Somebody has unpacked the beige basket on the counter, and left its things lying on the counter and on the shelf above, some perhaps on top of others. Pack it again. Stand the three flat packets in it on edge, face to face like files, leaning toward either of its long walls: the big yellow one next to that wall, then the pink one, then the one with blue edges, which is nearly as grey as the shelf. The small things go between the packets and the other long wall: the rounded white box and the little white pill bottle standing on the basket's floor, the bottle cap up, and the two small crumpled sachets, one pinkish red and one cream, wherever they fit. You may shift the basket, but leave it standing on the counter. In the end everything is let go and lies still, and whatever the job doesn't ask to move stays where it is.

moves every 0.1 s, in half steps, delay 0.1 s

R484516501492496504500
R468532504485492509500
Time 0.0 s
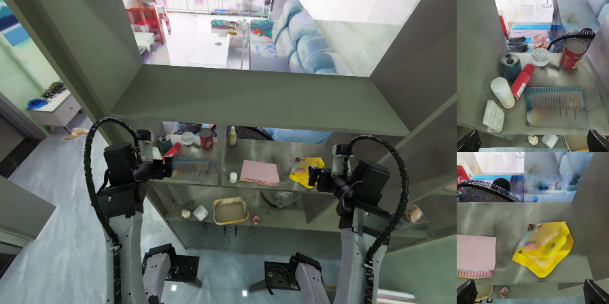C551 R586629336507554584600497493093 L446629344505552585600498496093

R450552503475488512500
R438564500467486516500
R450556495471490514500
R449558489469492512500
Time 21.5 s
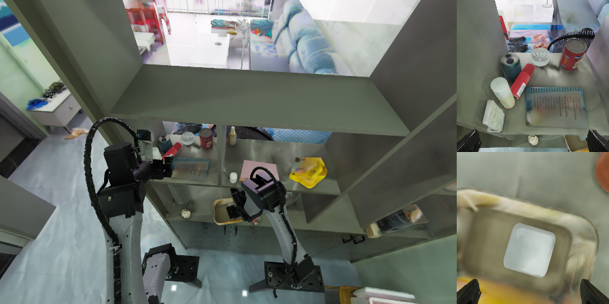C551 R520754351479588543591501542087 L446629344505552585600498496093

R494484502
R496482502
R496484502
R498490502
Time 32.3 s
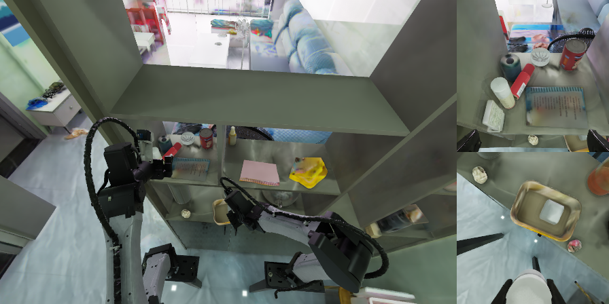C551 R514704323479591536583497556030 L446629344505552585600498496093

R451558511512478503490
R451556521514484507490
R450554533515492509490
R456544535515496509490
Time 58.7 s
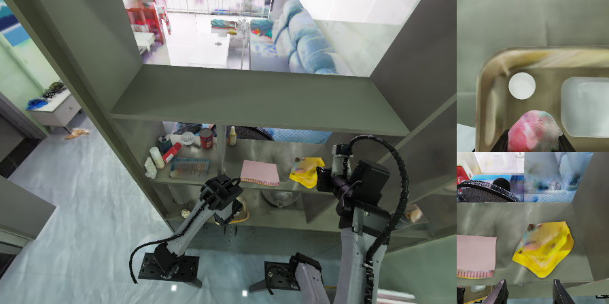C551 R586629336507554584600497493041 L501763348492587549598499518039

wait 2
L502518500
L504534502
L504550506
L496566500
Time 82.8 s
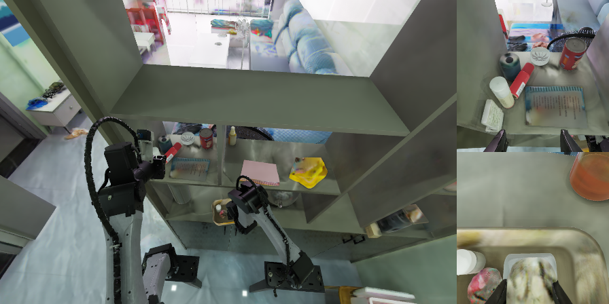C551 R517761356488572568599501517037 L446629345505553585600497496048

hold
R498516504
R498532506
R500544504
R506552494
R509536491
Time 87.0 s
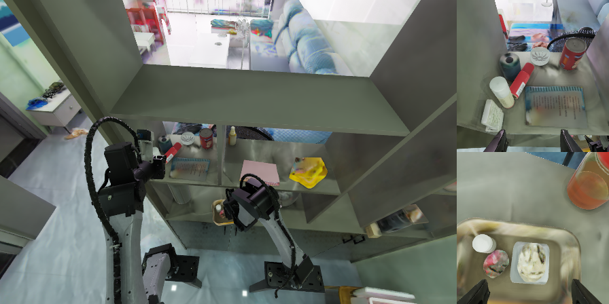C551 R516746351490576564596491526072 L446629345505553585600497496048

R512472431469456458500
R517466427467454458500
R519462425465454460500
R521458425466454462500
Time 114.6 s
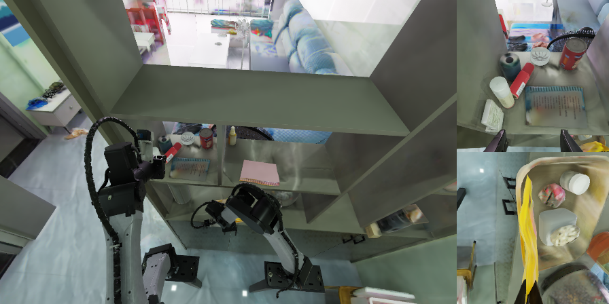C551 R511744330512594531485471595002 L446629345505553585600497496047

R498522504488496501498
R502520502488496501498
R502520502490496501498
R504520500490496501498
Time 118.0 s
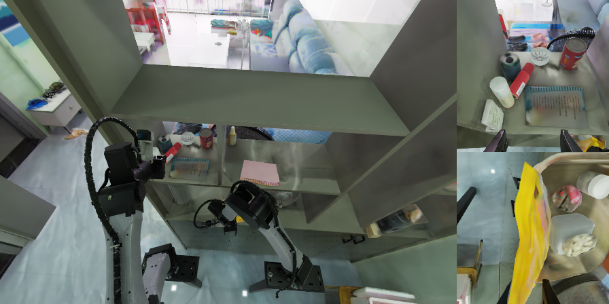C551 R512750329512596523484479596023 L446629345505553585600497496047

R476420494547500515500
R485424483547502513500
R489436485539504512500
R486448495533506512500
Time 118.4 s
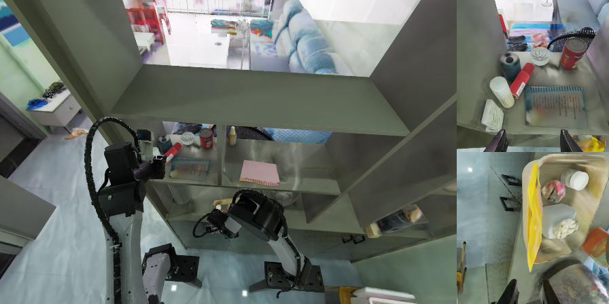C551 R513741323510591541481462591023 L446629345505553585600497496047

R486458505527506512500
R486462507523506511500
R486466505519504509500
R482468507517502509500
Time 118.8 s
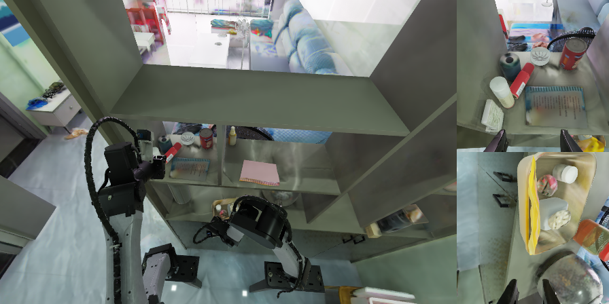C551 R514738321510587548483454587023 L446629345505553585600497496047

R484470505515502509500
R488470503515502509500
R488470501515500509500
R484472505515500509500
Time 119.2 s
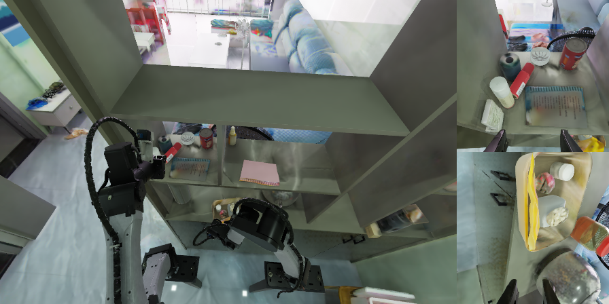C551 R515736319510586551483451586023 L446629345505553585600497496047

R481474509513500509500
R479476513511502509500
R481476513511502509500
R481478511511500509500
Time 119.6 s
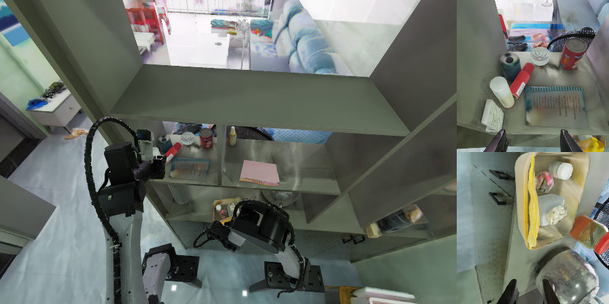C551 R515736319510585552484450585023 L446629345505553585600497496047

R481478511509500509500
R483480509508500507500
R488488507504500504500
R494496502
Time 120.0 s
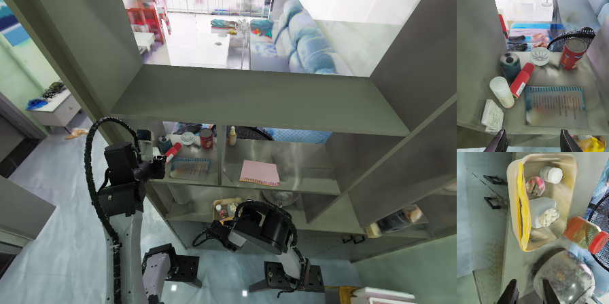C551 R513734320507584555485447583023 L446629345505553585600497496047

hold
hold
R510484507496508504500
R523466515491516511500
R539446522487524517500
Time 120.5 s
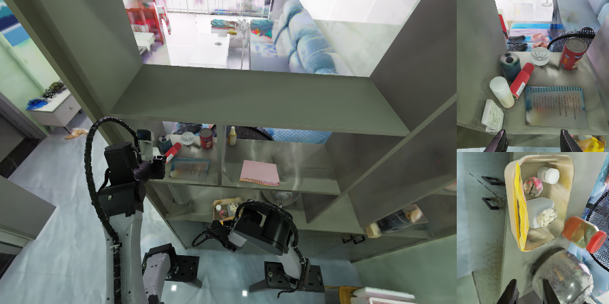C551 R513732320506583555487446583023 L446629345505553585600497496047

R555440521481530519500
R552462505479524513500
R554468495477522513500 L512498497498498494500
R558468490475522516500 L522498493495496486500
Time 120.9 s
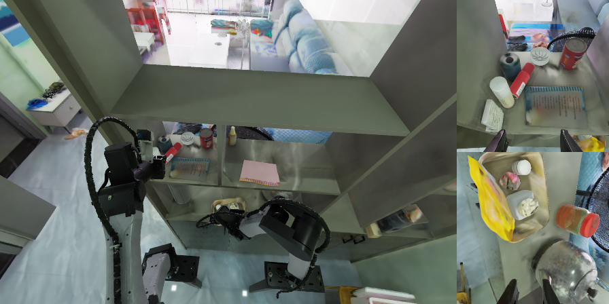C551 R517720327504584554505446584023 L446629345505553585600497496047

R553472489477520513500 L521498491495496486500
R552464493479522517500 L531492482491492477500
R551462489479524519500 L539490476488488471500
R545470487479520517500 L539488478490488471500
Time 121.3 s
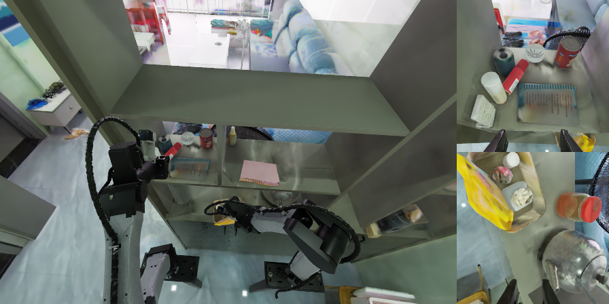C551 R525712329502587549522452585023 L450629344507555583599490498047

R549464489481522519500 L540494471486484467500
R549462485481524521500 L540498465482480465500
R541468485483520519500 L536496468484484469500
R541460489485522523500 L536494464480480467500
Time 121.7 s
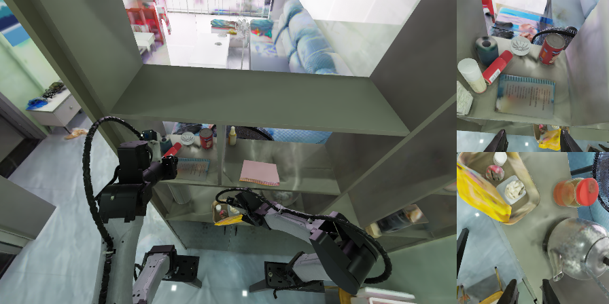C551 R532704330500589545536458583023 L457628341512558581597477501047

R542456491486524527500 L541498457478478463500
R532464494487520523500 L536498462480482469500
R528452498492524527500 L535502456478480467500
R530446500494526528500 L535504452472478468500
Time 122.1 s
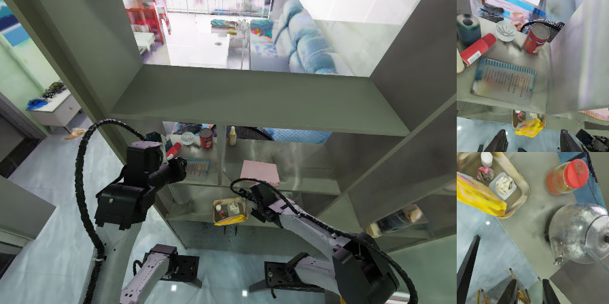C551 R541696331497590544554464576023 L466626335519561577592461509047

R522458499494520524500 L531500458478482473500
R528450502498524526500 L533498454476482473500
R528446502498526528500 L535506450470482474500
R522458501497520524500 L529506456475486482500
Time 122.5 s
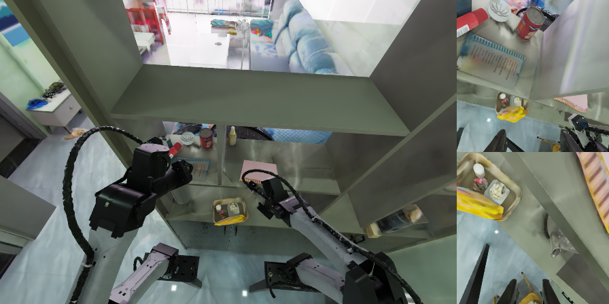C551 R546689332495589545566469568023 L472625329523564573586451516047

R524446506503522524500 L531508458473488486507
R526442506504524526500 L535512456471490490507
R520450507503520524500 L530512462476492494500
R527440512507522524500 L538516468476498501500
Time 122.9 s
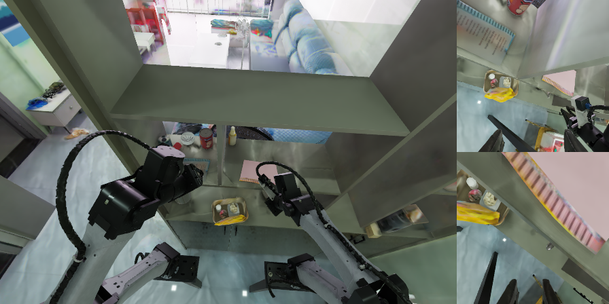C551 R554680333493587549580475555023 L482624321532570564580444521054

R527438512510522525500 L542522471477502509500
R525444510507520524500 L541518475481504513500
R529436512513520523500 L541524487483508519505
R527430512515520523500 L538526494488510525505
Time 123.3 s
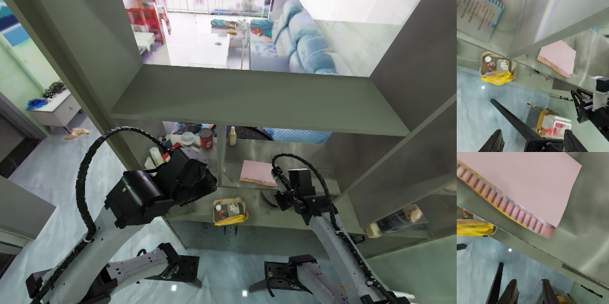C551 R560671335494583555588479542023 L491626317534577554583449522055

R527436512513518521500 L534524498492512525500
R529428514517520523500 L538524498496516526500
R531426512519520523500 L534524502498518528500
R529430510517518521500 L534520504500520528500
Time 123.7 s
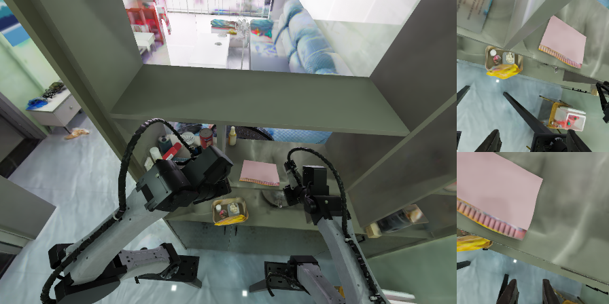C551 R567662336496578562595483528023 L500630317529583547589459517058

R531422508521516519500 L535524508502522530500
R531420508521516519500 L535526510504524532500
R532422506521516519500 L533526510504524530500
R532418506523516517500 L539530518504526532507
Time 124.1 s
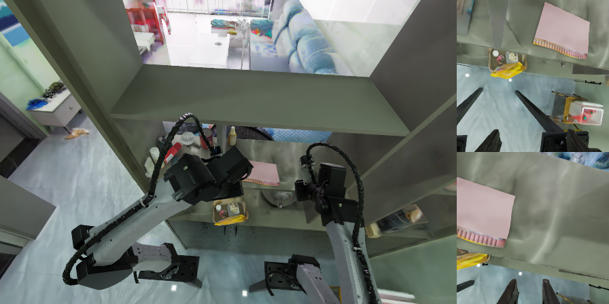C551 R575651337500571570598487513023 L508634319525587543595469507058

R532416504525516516500 L546534523504528534507
R528424502523514515500 L546530523506526530500
R522432503521510513500 L548536529506524530500
R516440503519506511500 L548540535506522530500
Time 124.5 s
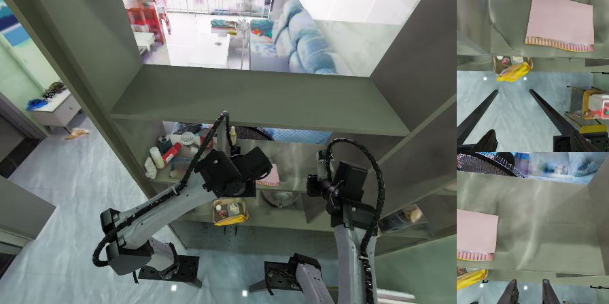C551 R582640336506563577600492500023 L516640322518590540598482495065

R516444503519506509500 L553542541506520530500
R512452503516504507500 L551548547506518530505
R506456504514500507500 L547548551506516528505
R504460504512500505500 L544546555506514526500
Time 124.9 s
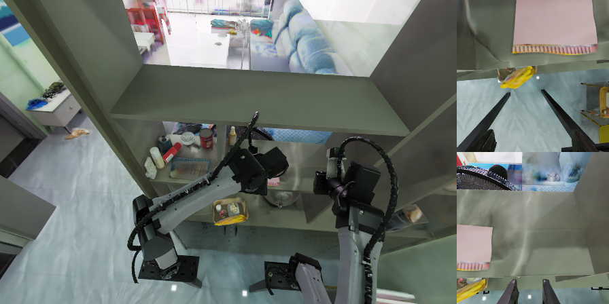C551 R586635336509559580600495493023 L525648329511591539599494486068

R500468506510498505500 L526530538505510518500
R496476506508496503500 L523532543505506516500
R495482508506494504500 L519534553505504516500
R495482508506494504500 L528544568507502518500
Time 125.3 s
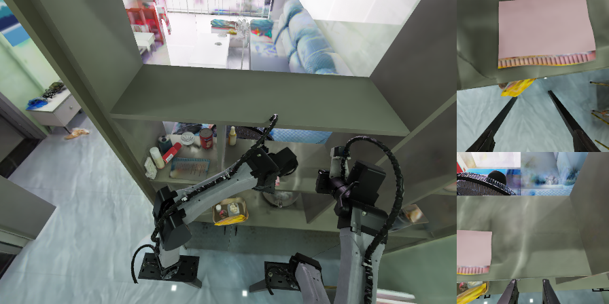C551 R587632335510557581600496491023 L532653334507591540598500481070

R495482508506494504500 L519540551505502516500
R497482508506496502500 L515540551505500514500
R497484508506496502500 L514532557505500512500
R496490506 L521536575507498510500
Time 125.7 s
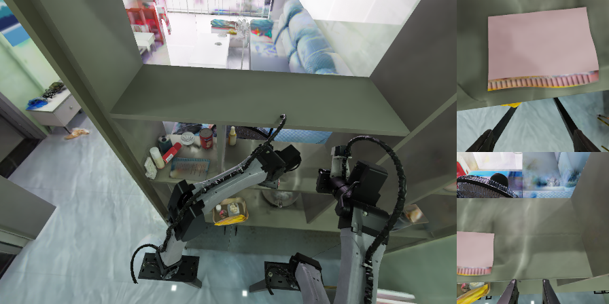C551 R586631335508556582600497492023 L537659343504591541598504480070

R498494504 L512534559505498512500
R500494504 L508536560503498510500
R502496504 L508530564504498506500
R502496502 L513528581506496502500
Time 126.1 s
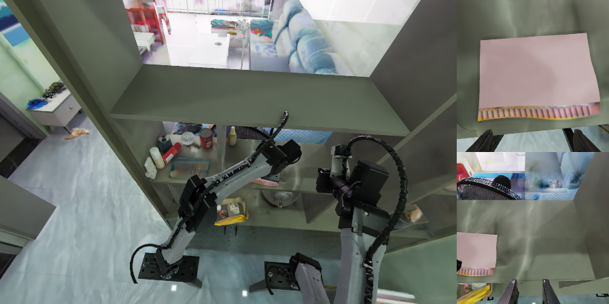C551 R585630336507555583600498493023 L541664352503590543598505482070

R502498502 L506528560504496504500
L504526562504496502500
L504520560504496500500
L506514570506496496500
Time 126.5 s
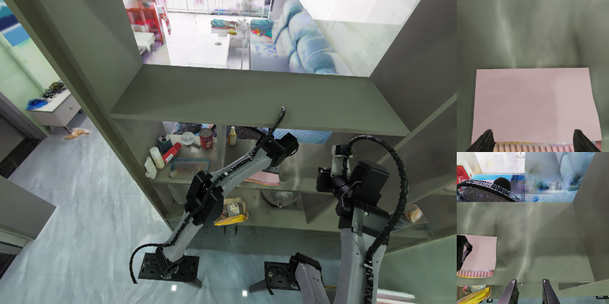C551 R586629336507554584600497493023 L544666363504589546599503485070

L502516560504496496500
L499524544
L502526532498500500500
L506526528
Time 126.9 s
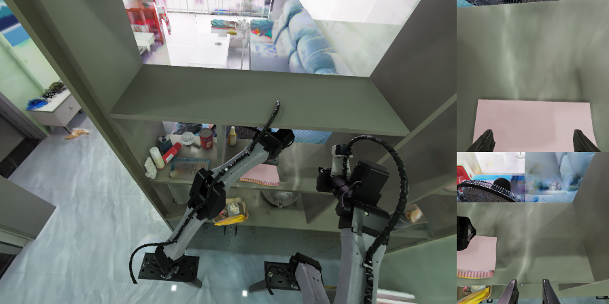C551 R586629336507554584600497493023 L544666373507586550599499489070

L503528524498502502500
L501526522
L499524514
L499526514
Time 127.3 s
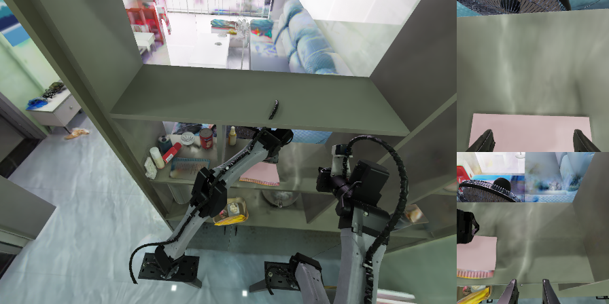C551 R586629336507554584600497493023 L545668377508585551599497489070

L499530512
L499532514496502504500
L499532512496500504500
L499528508496500504500
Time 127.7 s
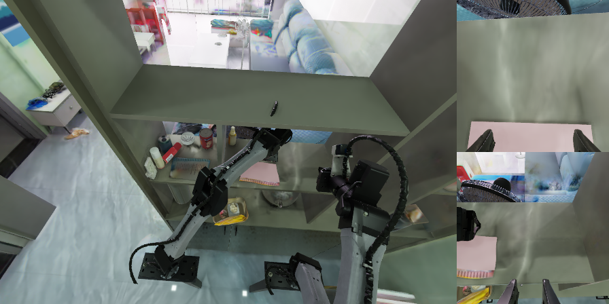C551 R586629336507554584600497493023 L545669379508585552599497489070

L498524504494502504500
L498522502494502504500
L498520500494502504500
L496522498494500506500
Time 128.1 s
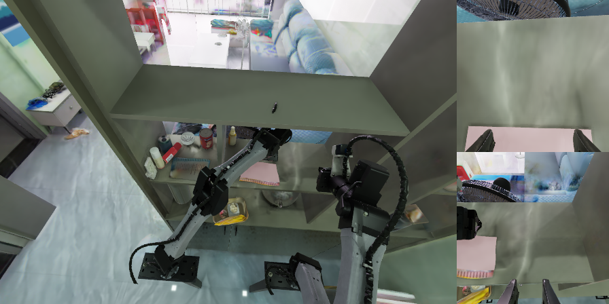C551 R586629336507554584600497493023 L546669380509585552599496489070

L494522498494500506500
L494516496496500504500
L494506496
L496502496
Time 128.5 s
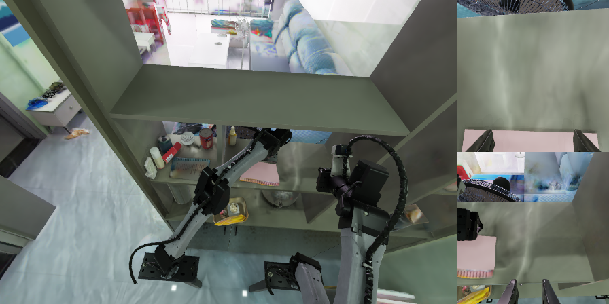C551 R586630336507554584600497493023 L546672380507586550599498489070

L496500496
L498496498
L500490500
L502484502
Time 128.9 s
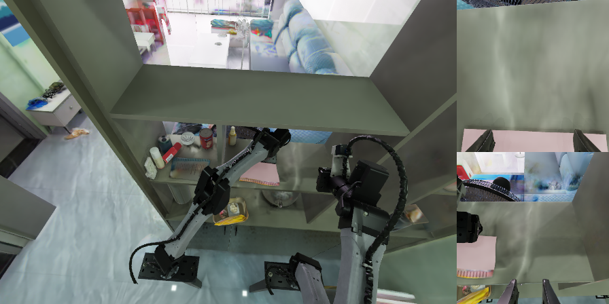C551 R586630336507554584600497493023 L545674379506587549599500489070

L502484502
L502484502
L500486500
L500486500
L500486500
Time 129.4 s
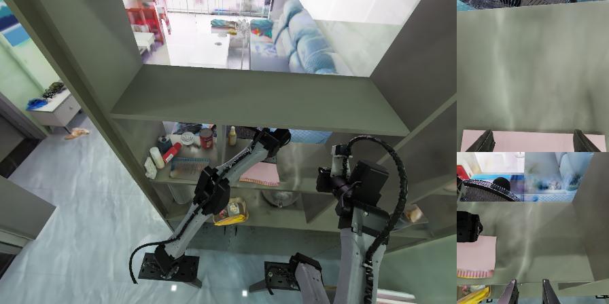C551 R586630336507554584600497493023 L545674379506587549599499489070

L500490500
hold
hold
hold
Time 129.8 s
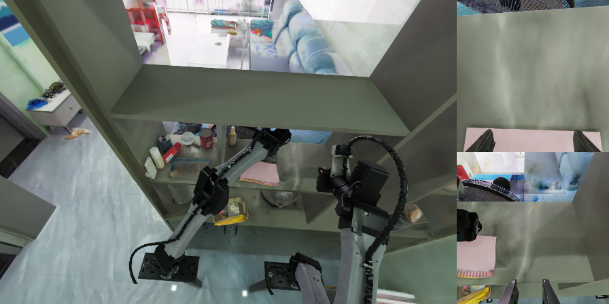C551 R586630336507554584600497493023 L545672379507586550599499489070

L502514504
L502526506
L502538508
L501540510
L502534508
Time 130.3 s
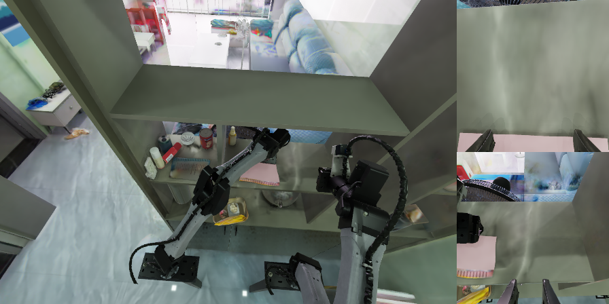C551 R586630336507554584600497493023 L545676380506587549599499489070

L504530504
L504522494
L503516488
L503520478
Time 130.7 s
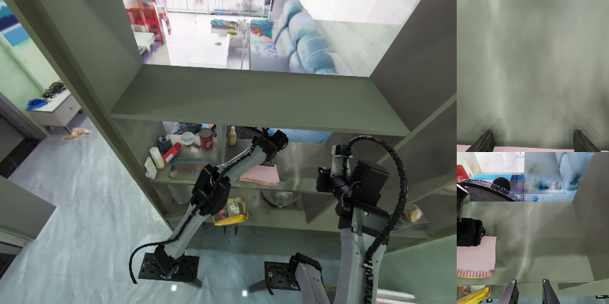C551 R586630336507554584600497493023 L544680380507586550599499489070

L502524466
L499524456
L501524446
L502526440494500502500
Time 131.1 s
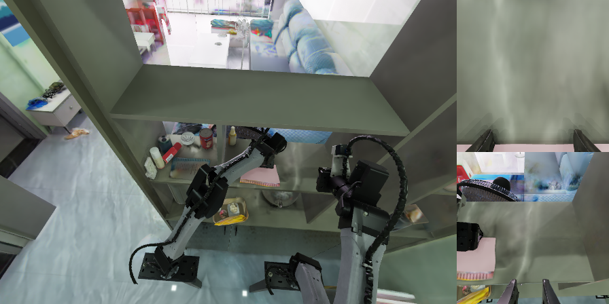C551 R586630336507554584600497493023 L543680378508585552599497489070

L500526438494498502500
L500526438494498502500
L498526438494498504500
L498524438494496504500
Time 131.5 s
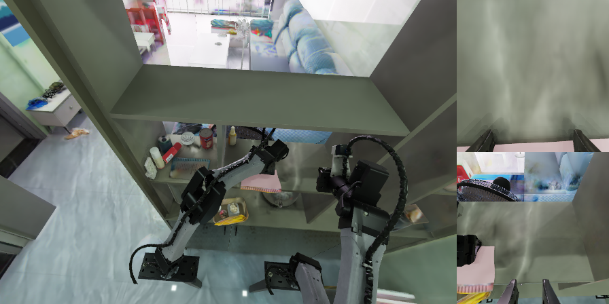C551 R586630336507554584600497493023 L543680370509585552599497488070

L496524438492496504500
L495498456494496504500
L494472474494496504500
L493454490499502510500
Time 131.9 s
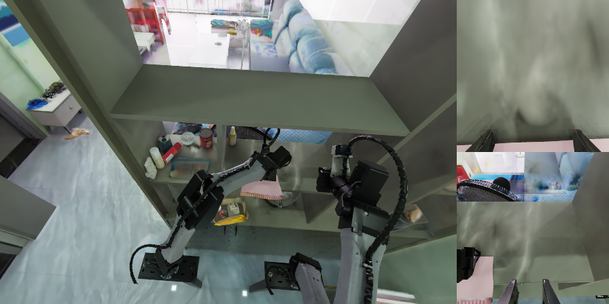C551 R586630336507554584600497493023 L544680362509585552599497487070

L496440498505508514500
L494456496513516523500
L488478495520524533500
L487490491525528541500
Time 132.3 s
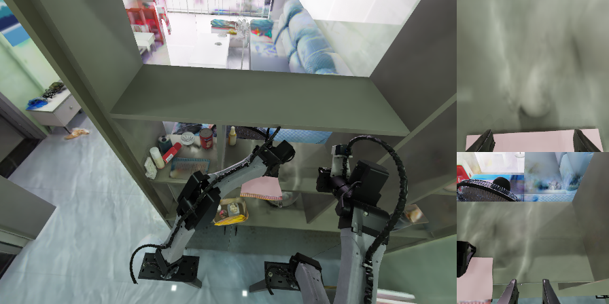C551 R586630336507554584600497493023 L544671362509584554599500484070

L490492493529532542500
L492490500531532542500
L492488504533530540500
L494484506535530540500
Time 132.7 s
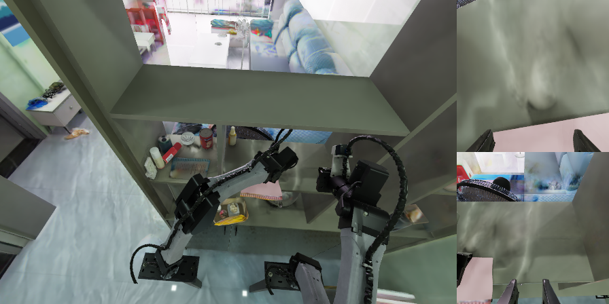C551 R586630336507554584600497493023 L542670361503579561593520469070

L494482502537528542500
L496480500537528542500
L496480500537526542500
L496480498535526542494
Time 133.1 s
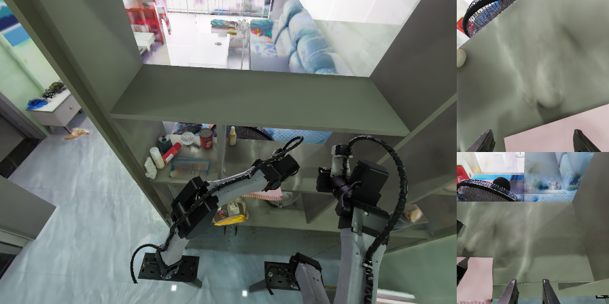C551 R586630336507554584600497493023 L541669360500570572581542459070

L494480498535524544494
L496480494535522544493
L495482490535522544500
L495484486535520544495
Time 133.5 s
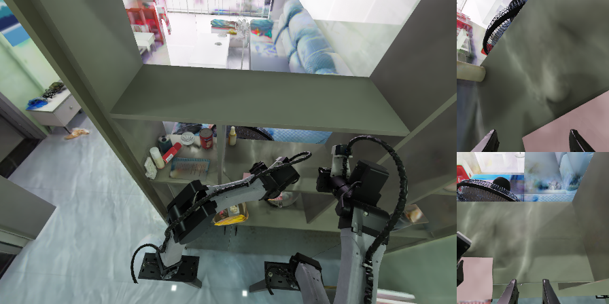C551 R586630336507554584600497493023 L540668358498559581564563456062

L495484482533520544500
L499482478533518544495
L500482472535518544500
L504480460535518544493
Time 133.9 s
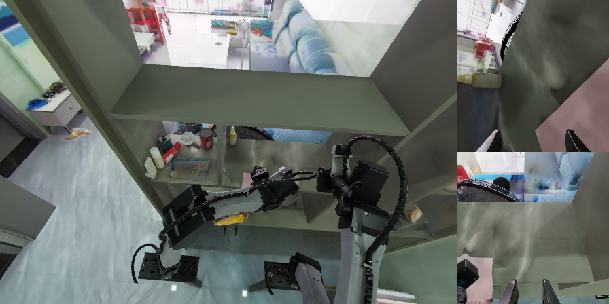C551 R586630336507554584600497493023 L539667355497549587545578458057

L505480452535518542495
L508478437536520538495
L508478429536520534500
L505480450529512522500
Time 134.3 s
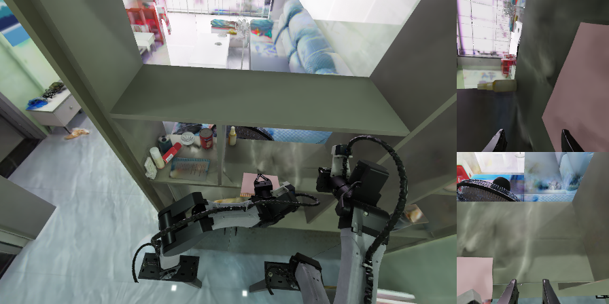C551 R586630336507554584600497493023 L539667347500536593521591465049

L505482456525510512500
L504486460520508507500
L499494456518508507500
L504494464514506503500
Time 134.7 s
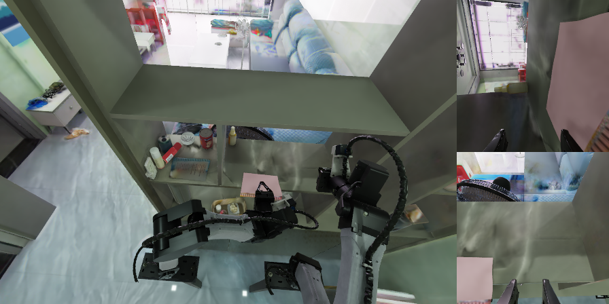C551 R586630336507554584600497493023 L540666338506525597506597475048

L502498470512506501500
L499500478510504499500
L497504478508504501500
L501504478506504500500
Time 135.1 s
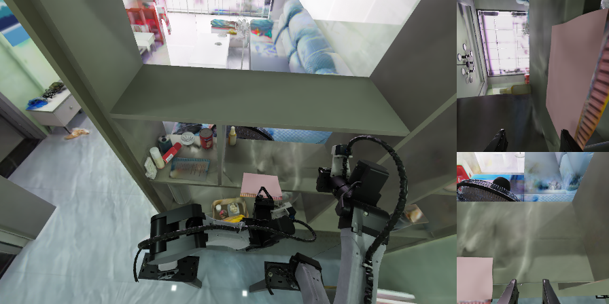C551 R586630336507554584600497493023 L540667333510521597502598479048

L501504480506502500500
L499506482506502500500
L497510484506502502500
L497510484
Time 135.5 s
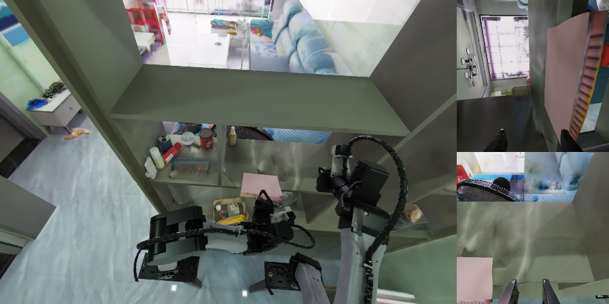C551 R586630336507554584600497493023 L540667331513520597500598480048

L497506488
L500502492
L500502494
L498502494
